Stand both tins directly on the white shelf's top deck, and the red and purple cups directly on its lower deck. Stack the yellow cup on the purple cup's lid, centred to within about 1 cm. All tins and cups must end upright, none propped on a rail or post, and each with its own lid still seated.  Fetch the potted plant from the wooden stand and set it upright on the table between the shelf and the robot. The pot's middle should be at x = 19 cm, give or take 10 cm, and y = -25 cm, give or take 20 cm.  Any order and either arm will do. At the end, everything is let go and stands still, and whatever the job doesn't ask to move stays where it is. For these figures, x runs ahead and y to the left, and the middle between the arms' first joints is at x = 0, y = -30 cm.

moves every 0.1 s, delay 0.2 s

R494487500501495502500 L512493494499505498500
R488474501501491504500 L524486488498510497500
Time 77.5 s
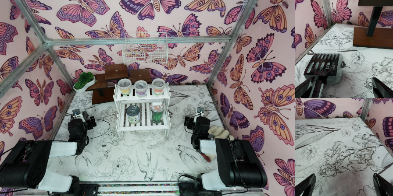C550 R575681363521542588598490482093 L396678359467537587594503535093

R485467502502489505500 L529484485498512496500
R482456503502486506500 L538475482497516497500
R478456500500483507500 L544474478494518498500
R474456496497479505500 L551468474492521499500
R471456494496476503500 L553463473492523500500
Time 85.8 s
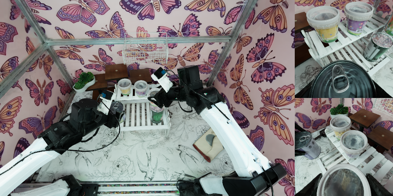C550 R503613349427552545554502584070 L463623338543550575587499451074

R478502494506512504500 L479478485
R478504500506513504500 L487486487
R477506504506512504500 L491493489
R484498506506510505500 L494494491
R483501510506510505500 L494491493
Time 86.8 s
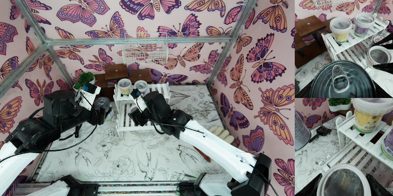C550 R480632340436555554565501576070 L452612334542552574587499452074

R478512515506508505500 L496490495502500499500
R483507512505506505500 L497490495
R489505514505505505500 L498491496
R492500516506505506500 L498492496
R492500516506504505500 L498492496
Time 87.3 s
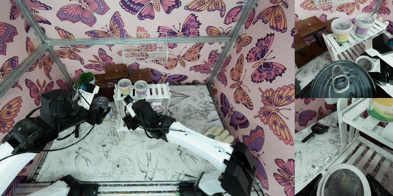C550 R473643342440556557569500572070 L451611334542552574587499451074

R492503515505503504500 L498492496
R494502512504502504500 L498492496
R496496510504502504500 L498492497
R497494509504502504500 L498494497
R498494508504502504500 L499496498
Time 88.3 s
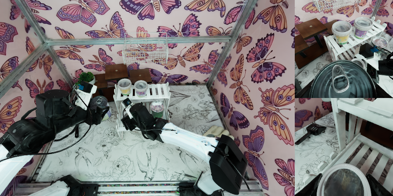C550 R470651346440553560571500571070 L450609333542550575587500451074

R500490507504502503500
R500489506504501503500
R500490506503501503500
R500490506503501502500
R500492505503501502500
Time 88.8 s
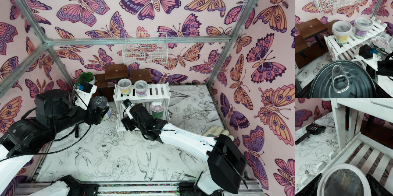C550 R469652346440553560571500571070 L450609333542550575587500451074

R500493503
R500494503
R501496501
R501497500
R501498500
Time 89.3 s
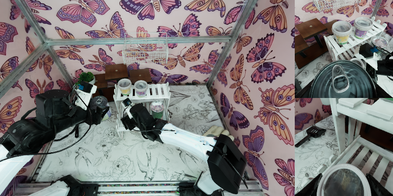C550 R469651347439550561571500570070 L450609333542550575587499451074

hold
R501498500
hold
R501498500
R501498500
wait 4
R500502501
R500506501500501501500
R500510501
R500514501
R499513501
R499511502
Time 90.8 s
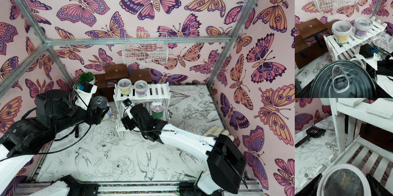C550 R469652347439550562571499570070 L450609333542551575587499451074

R498510502499501500518
R499511502499501500518
R500514501498501499512
R501519500497501497500
R506514493496501497500
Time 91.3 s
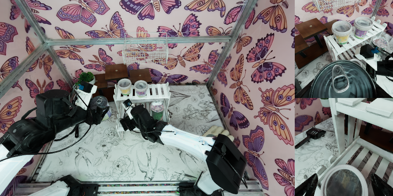C550 R469651348438547563571500570087 L450609333542551575587499451074

R511507487496500497500
R518499479496500497500
R524489472497500498500
R527471469498500499506
R527461467497500499506
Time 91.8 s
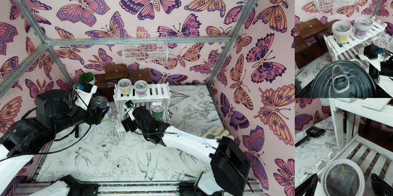C550 R472650345439547563572499570087 L450609333542551575587499451074

R526458473496495496500
R525457480495491495500
R528460494495488494500
R532467503494486493500
R530481510493484492500
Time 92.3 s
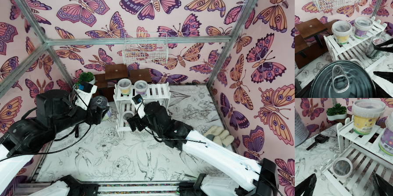C550 R483627338435542564570499571092 L450609333542551575587499451074

R523490511491482492500
R511503507490482492500
R510503511490481494500
R515496514490480495500
R515491518492482498500
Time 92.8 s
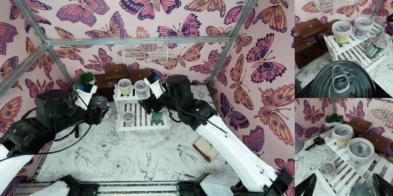C550 R496611348431544558563496577092 L450609333542551575587499451074

R507495513493484499500
R498507504492485499500
R494512502491487499500
R495511503492490499500
R497511502492493499500
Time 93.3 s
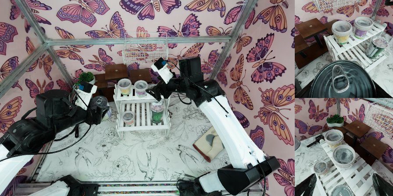C550 R503604358426546549553495585092 L450609333542551575587499451074

R494513500493494500500
R491516499492495500500
R490517501492496500500
R488519503493497500500
R487518504493497500500
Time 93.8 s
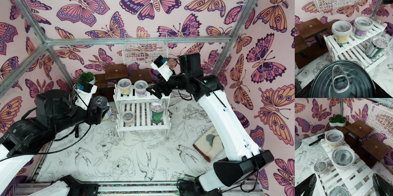C550 R503603360424546546549496587092 L450609333542551575587499451074

R489516504494498500500
R489516503494498500500
R490515502494498500500
R491515501493498500500
R492516501493498500500
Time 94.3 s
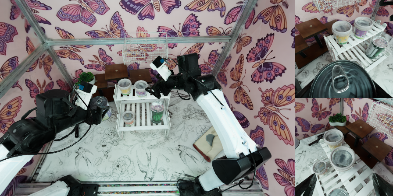C550 R502605361424547545549496587092 L450609333542551575587499451074

R492516501493499500500
R494514500494499500500
R496509499495499500500
R498506498497499500500
R499504498
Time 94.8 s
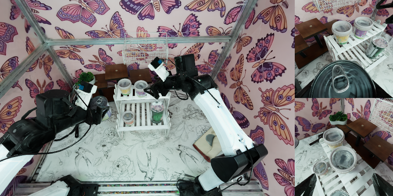C550 R500607362424548543548499587092 L450609333542551575587499451074

R499502497
R500501497
R500501498
hold
hold
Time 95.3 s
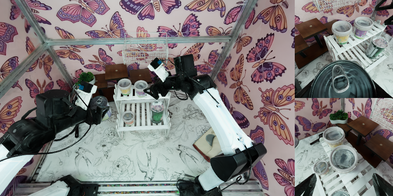C550 R500608361424549542548500588092 L450609333542551575587499451074

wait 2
R492508506499501499500
R484517512498502499500
R475521518
R471520523501502499500
R476512523503503500500
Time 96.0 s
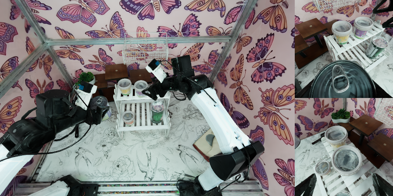C550 R496611361423550539546503589092 L450609333542551575587499451074

R482503520505503501500
R489496517506504501500
R492494515506503501500
R495493512505503501500
R497492511505503501500
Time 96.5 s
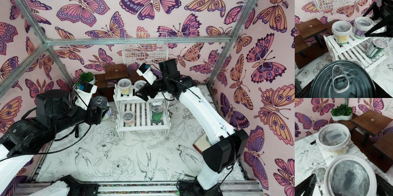C550 R487619366423552537545504589092 L450609333542551575587499451074

R499491509505503501500
R499490509505503501500
R499491508505503501495
R499492508504503501495
R499493507504502501490
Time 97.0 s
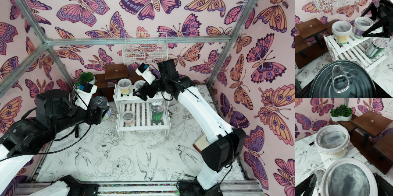C550 R486619367423551538546504589091 L450609333542551575587499451074

R499495505503502500490
R499496504502501500490
R499497502501501500490
R500497500499500500490
R501497497497501499490
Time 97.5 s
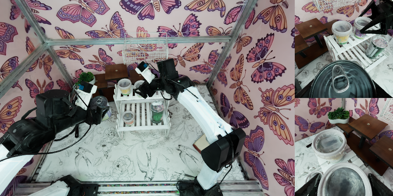C550 R486617369424550541548501588075 L450609333542551575587499451074

R509486493498502499490
R517474488500503500495
R518474487501503501495
R527478479500505500495 L510500507500498500500
R536480471499508500505 L519500515500497499500
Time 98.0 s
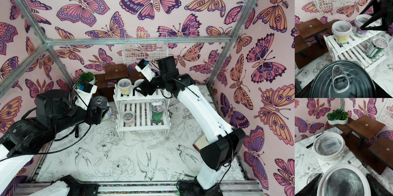C550 R487615369425551542549501587070 L450609333542551575587499451074

R538482471499508500500 L521499517500496499500
R541485469499509500500 L527497519501496499500
R540489471499509500500 L530492518502495498500
R540496471498510499500 L534489518503496498500
R541495471498510499500 L535490520502496498500
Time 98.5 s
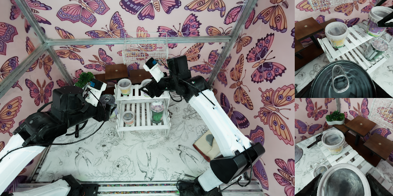C550 R497608361428550548556501583070 L459611338542553574587500451074

R541495470499510500500 L534492521502495498500
R540495470499510500500 L534493521502495498500
R541497468499510500500 L535494521502495498500
R540497468499510500500 L535494522501496499500
R538500469498510500500 L533494521501496499500
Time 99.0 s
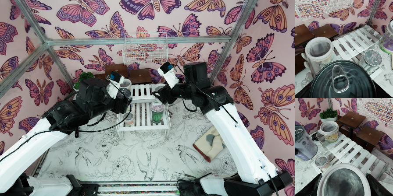C550 R511606351435550556566501575070 L475609345542552575587500451074

R537499469498509500500 L531497523500496500500
R536499469499508500500 L530502524499496501500
R532501472499506500500 L526505523498497502500
R523502476499504500500 L524508525497497503500
R513503481 L522509527497498504500
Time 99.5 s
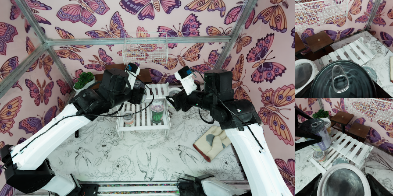C550 R526602342443549566575500566070 L489606356542550576588499452074

R508505485 L521507529498498503500
R508505488498499499500 L521510527498499503500
R507504488499500499500 L519513523497500504500
R506502487 L516513519497501504500
R505500488 L510513512496501504500
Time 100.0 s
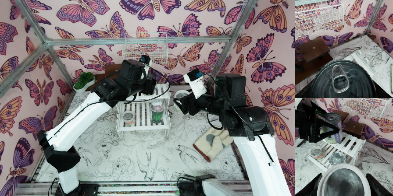C550 R532602339446550568579501562070 L501606368542549576588498453074

R505500489 L507514509496501504500
R504501490500499500500 L506514507497501504500
R503500490 L507514507497501503500
R503500490 L506517507497501504500
R502499490 L506517507497501504500
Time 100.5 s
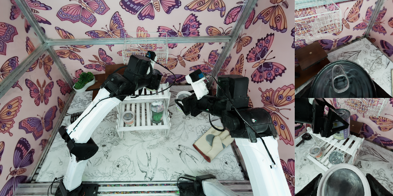C550 R533602338448550569580501560070 L506605374543548576588498452074

R502499490 L503517504496500505500
R501498489 L501518502497500504500
R501498489502498500500 L500520500497500504500
R501498489 L499521499497500503500
R501498490 L499518499498500503500
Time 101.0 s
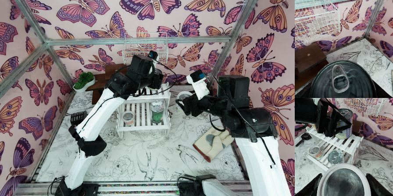C550 R534602338448551569580501560070 L508607376543548576587498452074

R501500492 L497497497
R500503496 L497486498503500498500
R499505499 L497489498503500498500
R500504500 L497490497
R500502501 L497490497
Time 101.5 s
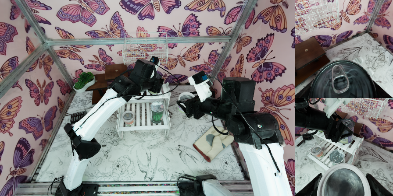C550 R535601335447549569579500561070 L509614376541553574587500452074

L496488497
L497489497
L498492498
L499498499
L500504501
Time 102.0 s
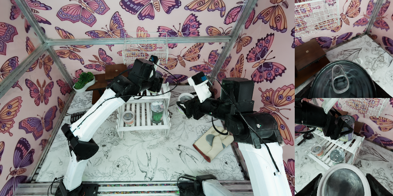C550 R534602335447549569579500561070 L508611376542551575587499451074

L500506501
L501506501
L501506501
L500505501
L500505501
L501505501
L501505501
L500505501
L500507502
L501510502499501501500
L500510503
L500506502
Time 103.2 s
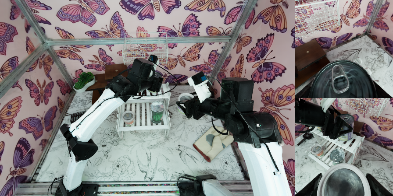C550 R534602335447550569579500561070 L508612376542551575587499451074

L498501500
L498503500
L499505500
L499507500
L498508500498501501516
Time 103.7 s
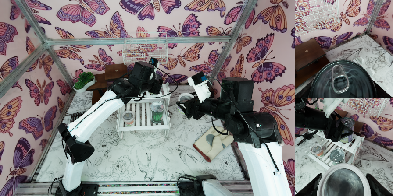C550 R534602335447550569579500561070 L508615376543550575587500451074

L498509499498500501516
L498511499497500502511
L498513498497501503500
L496507492497501503500
L495505486496501503500
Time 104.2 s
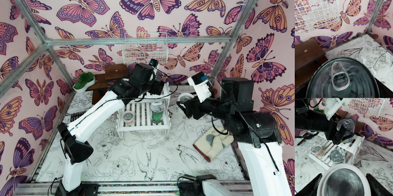C550 R534602335447549569579500561070 L508617377542550575587500451089

L488495477496499503500
L479485470497497502500
L475479461498496501500
L475479456499496499500
L482487467499497499500
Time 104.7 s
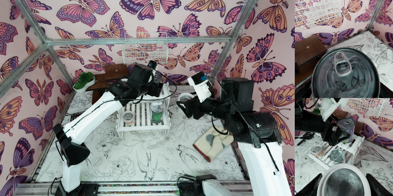C550 R534602335447549569579500561070 L505616372540553575588501452090

L488505469
L493521470499498500500
L496529469
L500526469
L501518472501498496500
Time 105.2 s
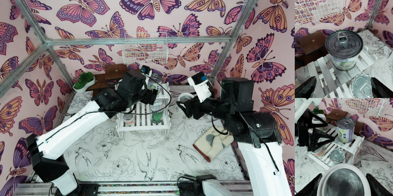C550 R534602335447549569579500561070 L499615358538553576589502454090

L499519473501497495500
L501522474501497496500
L503525476501497496500
L503526478501497497500
L505525484501498497500
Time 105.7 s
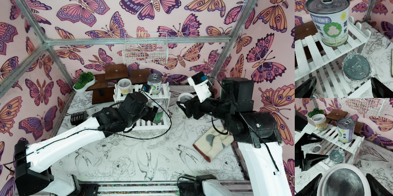C550 R534602335447549569579500561070 L500627345539553575588502453090

L505520490501499497500
L505516494501499497500
L505512496
L504510495
L503509496
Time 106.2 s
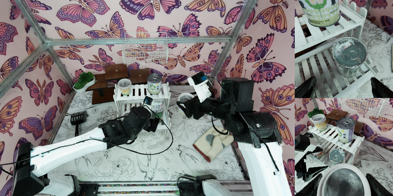C550 R534602335447549569579500561070 L502637340539552576588502453090

L503509499499500499500
L503508502
L504509505
L505511505
L506513505498502502500
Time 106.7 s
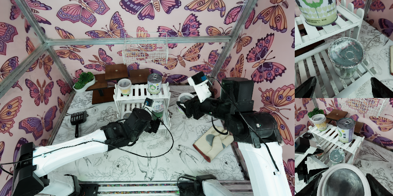C550 R534602335447549569579500561070 L503638340541549577588500453090

L505514504497502502500
L504512503497502502500
L504511501497502502500
L504511500497502502500
L504511500497501502500
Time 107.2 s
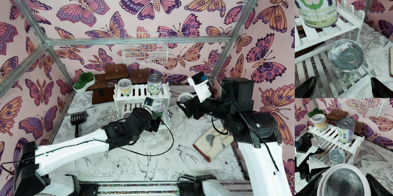C550 R534602335447549569579500561070 L504638341541549577588499453090

L504511500497501502500
L503510500498501502500
L501505500
hold
hold
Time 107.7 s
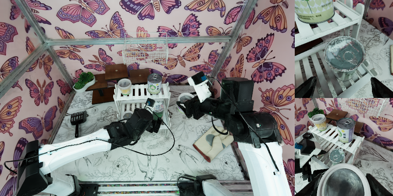C550 R534602335447549569579500561070 L505641341541551576588500452090

hold
hold
L506505508500501501500
L512510516499503500500
L516516525500502500500
L518519529
